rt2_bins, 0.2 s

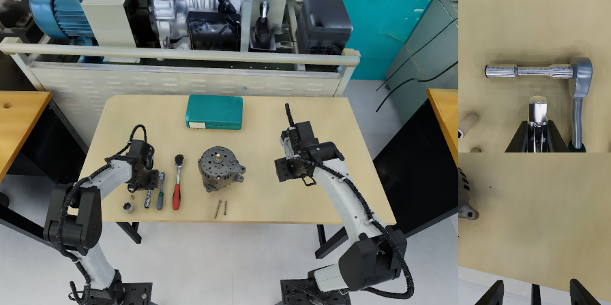R 334 -232 191, 36 8 -93, 21 -98 0, 59. L 373 248 29, 23 -5 -97, -2 -100 5, 17. Camera -99 -23 948, 56 -2 -83, -2 -100 1

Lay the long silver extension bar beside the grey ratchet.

0 128 128 128 127 128 128 92 128 128 128 128 128 128 255
